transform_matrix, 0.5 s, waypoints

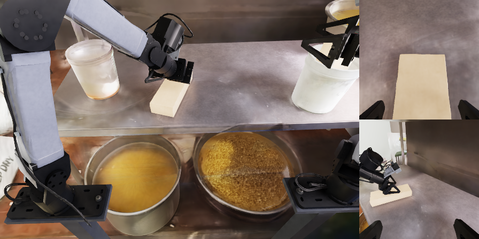R 267 -284 250, 69 72 -8, 72 -69 2, 91. L 408 46 68, 69 -23 -69, -32 -95 0, 91. Camera -210 40 471, 70 0 -71, -3 -100 -2
right matrix: 0.046 0.721 0.691 0.267 0.072 -0.692 0.718 -0.284 0.996 0.017 -0.084 0.250; gripper: 0.091
left matrix: 0.651 -0.321 0.688 0.408 -0.219 -0.947 -0.235 0.046 0.727 0.002 -0.687 0.068; gripper: 0.091

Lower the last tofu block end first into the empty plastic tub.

right matrix: 0.050 0.725 0.687 0.266 0.066 -0.689 0.722 -0.284 0.997 0.009 -0.082 0.250; gripper: 0.092
left matrix: 0.650 -0.329 0.685 0.428 -0.225 -0.944 -0.240 0.039 0.726 0.002 -0.687 0.045; gripper: 0.092
